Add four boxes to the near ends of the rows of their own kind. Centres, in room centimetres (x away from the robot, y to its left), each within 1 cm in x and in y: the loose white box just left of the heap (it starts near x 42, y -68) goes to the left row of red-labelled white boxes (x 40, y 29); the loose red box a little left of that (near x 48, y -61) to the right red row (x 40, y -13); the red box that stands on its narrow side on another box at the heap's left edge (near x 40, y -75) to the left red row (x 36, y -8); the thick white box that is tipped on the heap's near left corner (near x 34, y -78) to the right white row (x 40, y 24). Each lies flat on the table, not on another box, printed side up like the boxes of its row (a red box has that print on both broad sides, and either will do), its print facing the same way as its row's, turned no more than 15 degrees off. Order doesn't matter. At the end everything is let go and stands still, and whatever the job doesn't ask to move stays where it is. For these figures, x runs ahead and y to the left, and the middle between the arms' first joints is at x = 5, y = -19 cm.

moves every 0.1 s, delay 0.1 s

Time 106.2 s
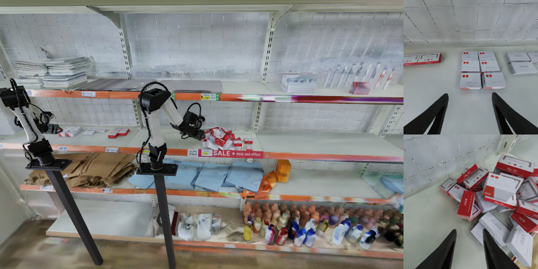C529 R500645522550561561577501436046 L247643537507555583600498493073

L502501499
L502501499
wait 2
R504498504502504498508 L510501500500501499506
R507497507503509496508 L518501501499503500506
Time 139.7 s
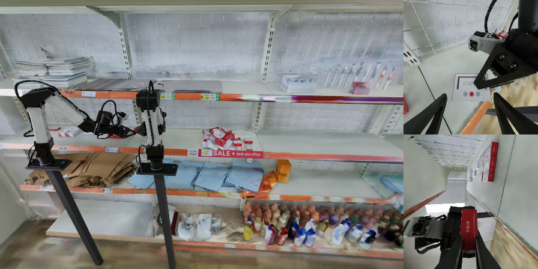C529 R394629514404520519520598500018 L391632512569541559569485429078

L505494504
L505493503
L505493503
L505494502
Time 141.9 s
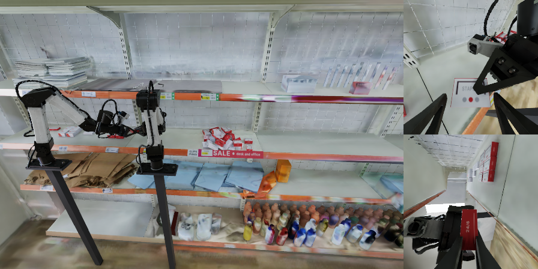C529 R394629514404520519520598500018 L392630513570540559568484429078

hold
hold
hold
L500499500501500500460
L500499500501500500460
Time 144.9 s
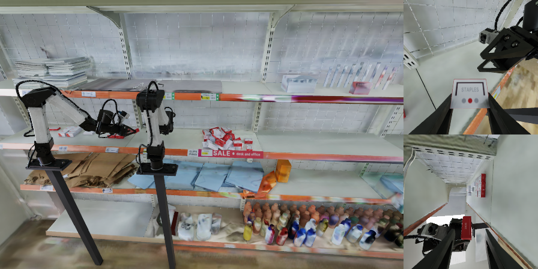C529 R409628522411519540520598497051 L392631514570541558568484429052

R507502503499503500500 L455513501497481506490
R504502501 L459511500497483505490
R503502501 L456514500497482505490
R503502501 L452516501497479506490
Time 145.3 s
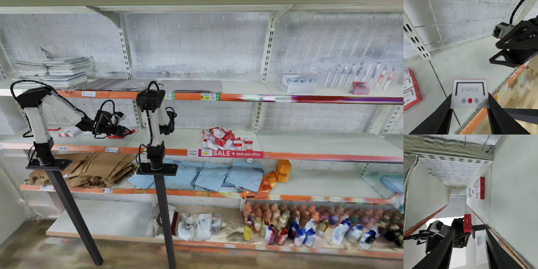C529 R410628523411519541520598496051 L383633514561545565577486438052

R503502501 L450518500497479506490
R503502501 L447518500497478506490
R503502501 L444518501498477506490
R503502501 L445518500499478506490
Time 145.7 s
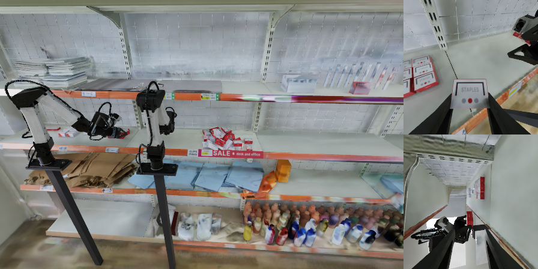C529 R410628523411519541520598496051 L372637514547551573587488452052

R503502501 L444519501499477506490
R503502501 L442520502500476507490
R502502501 L443518502500477507490
L441519504501477507490
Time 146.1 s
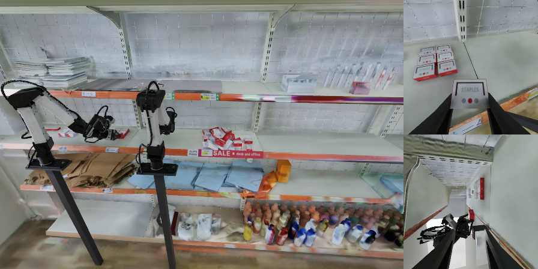C529 R411628523411519542520598496051 L360641515531554578595492469052

L442518507502477507490
L444518507503478507490
L454513507503482506490
L460515509503485506490
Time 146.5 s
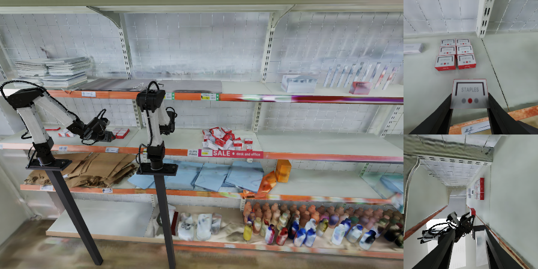C529 R411628523411519542520598496051 L350645517517555582598494483052

L465516511502488506490
L466518512502489507490
L471517511502490506490
L477512508503492504490
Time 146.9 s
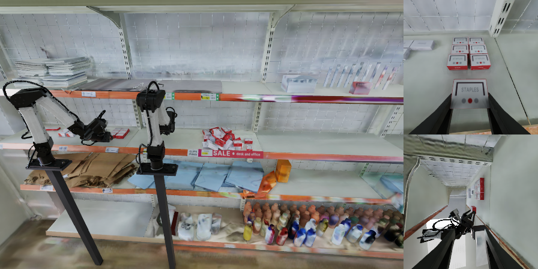C529 R411628523412519542520598496051 L344648520509556582600497491052

L481510508503494504490
L484508508503495503490
L485509508503496504490
L487510507503497504490
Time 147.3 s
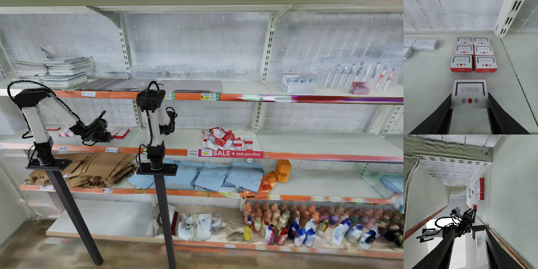C529 R411628523412520542520598496051 L343649523507555583600497494052

L488509506502497504490
L488508503502497503490
L489506501502498503490
L490505500502498503490
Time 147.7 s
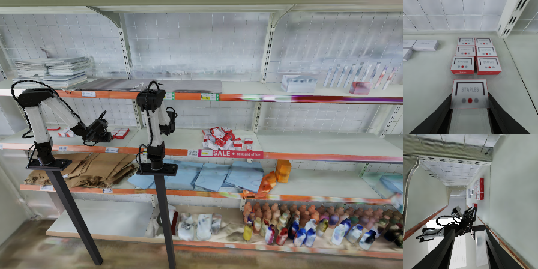C529 R411629523412520542520598496051 L343650525506555584600497494052

L489506500501498503490
L488507499501498503490
L488507499501497503490
L488507498501498503490
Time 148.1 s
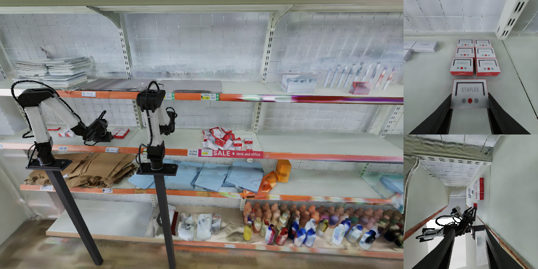C529 R411629523412520542520598496051 L343650525507554584600497494052

L488508498500498504490
L488508498500498504490
L488508498500497504490
L488508498500497504490
L487508498500497504490
L488508498500498504490
L488508498500498504490
L488508498500497504490
L488508498500497504490
L488508498500497503490
L487507498500497503490
L488507498501498504490
L488507498500498504490
L488507498500497503490
L488507498500497503490
L488507498500497503490
L488507498500497503490
L488507498501497504490
L488509503501498503490
L490510508502498503490
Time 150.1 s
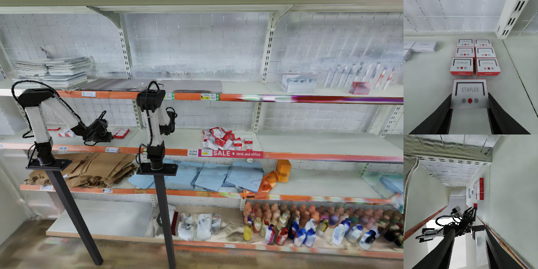C529 R411629523412520542520598495051 L342651525506555584600498494052

L492508511503498502490
L497505510
L499502508
L500502508
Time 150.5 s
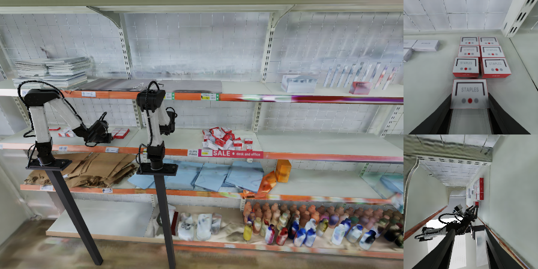C529 R411629523412520542520598495051 L340653528503554584600500496052

L500504508
L501504506
L502502505
L503501505
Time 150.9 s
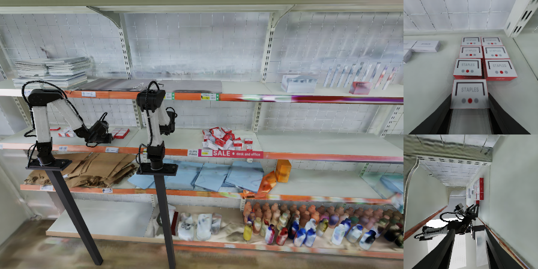C529 R411629523412520542520598495051 L340655529502553585600501497052

L503500504
L503501503
L503500502
L503499502
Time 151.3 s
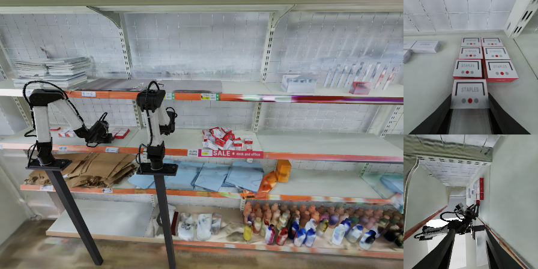C529 R411629523412520542520598495051 L340655530502553585600501497052

L503499501
L503499501
L503499501
L503499502
L503499502
L502499501
L502500501
L502500501
L502500501
L502500501
L502500501
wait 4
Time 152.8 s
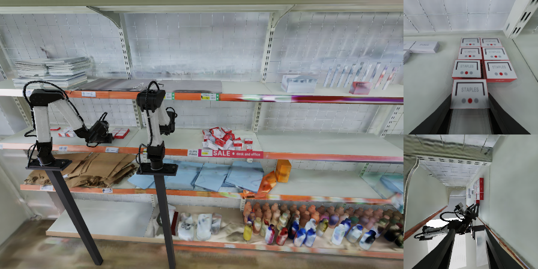C529 R411629523412520542520598495051 L340655530503553585600500496052

L501500501500501499522
L501500501500501499522
L500500500500500499518
hold
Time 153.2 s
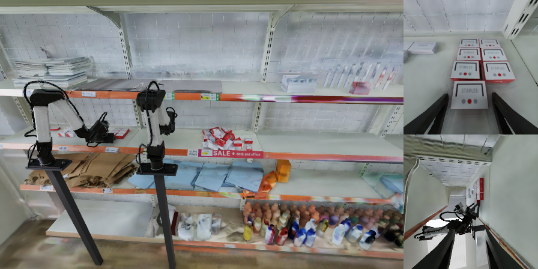C529 R411629523412520542520598495051 L341655531504552585600499496073

L499501499
L499502499
L499501499
L499501499
L499497494
L499493490
L498484485500500501500
L496476480
L494473479501499502500
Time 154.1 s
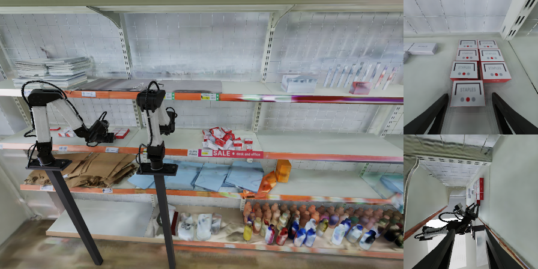C529 R411629523412520542520598495051 L343651529507552585600497494073

L488477479500498504500
L485488482499496505500
L485494484498495505500
L486498489498495504500
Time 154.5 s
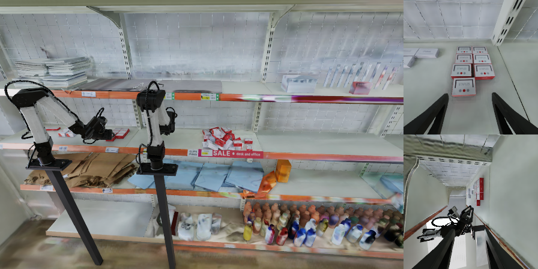C529 R411629523412520542520598495051 L343645524508552585600496493073

L488497493499496504500
L490494496501496502500
L492493497501497501500
L493493497502497501500
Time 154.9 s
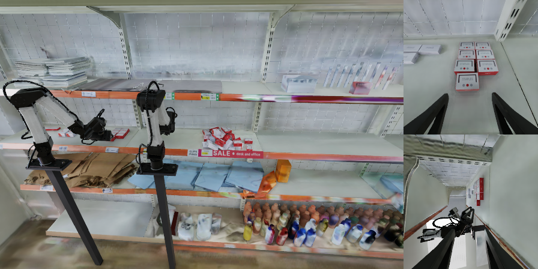C529 R411629523412520542520598495051 L342646523506554584600498493073

L493493497502497501500
L493493497502497502500
L493494497501497502500
L493494497501497502500
L493493497502497501500
L494493498502497501500
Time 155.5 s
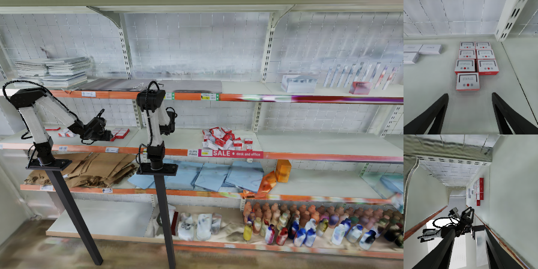C529 R411629523412520542520598495051 L341646523506554584600499494073

L494493498502497501500
L494493498502497501500
L494493498502497501500
L494493498502497501500
L495493498
L496496499
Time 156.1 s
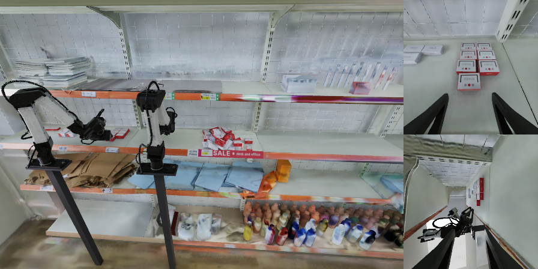C529 R411629523412520542520598495051 L340645523505553585600499495073

L497498499
hold
hold
hold
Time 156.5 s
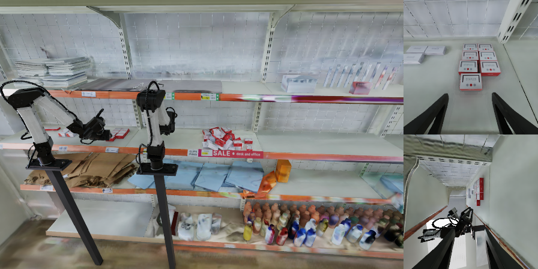C529 R411629523412520542520598495051 L340645522504552585600499496073

hold
hold
hold
hold
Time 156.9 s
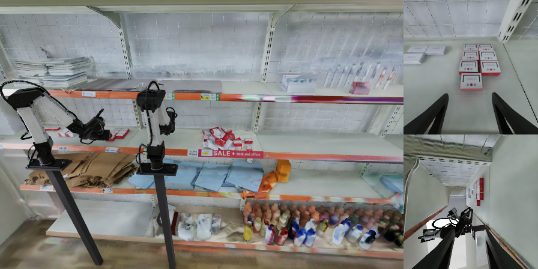C529 R411629523412520542520598495051 L340644522503552585600500496073

hold
hold
hold
hold
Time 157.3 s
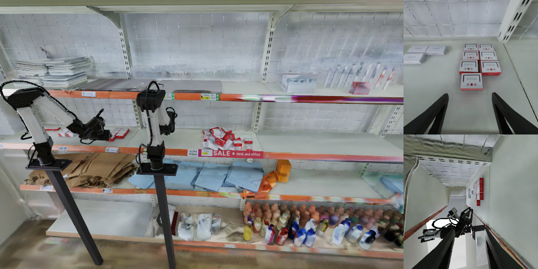C529 R411629523412520542520598495051 L340644522503552585600500496073

hold
hold
hold
hold
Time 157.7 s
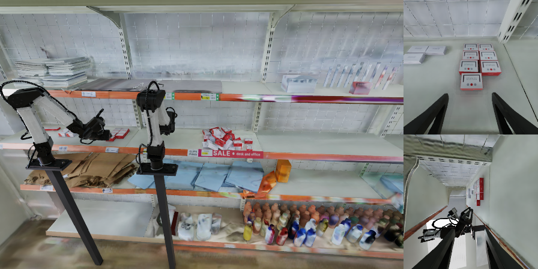C529 R411629523412520542520598495051 L340644522503552585600500496073

done
